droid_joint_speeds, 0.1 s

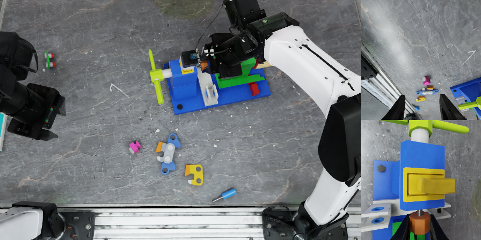R joints 24 111 86 -43 -23 -79, 386 -69 113, 16 49 -86, 93 21 29, 25. L joints -5 76 69 -84 9 -78, 211 264 174, 0 -16 -99, 96 -28 4, 47. Camera 3 6 815, 32 -1 -95, -1 -100 1

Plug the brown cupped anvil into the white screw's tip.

[0.06, 0.00, 0.01, 0.01, 0.03, 0.05, 0.77, 0.00, 0.00, 0.00, 0.00, 0.00, 0.00, 0.50]
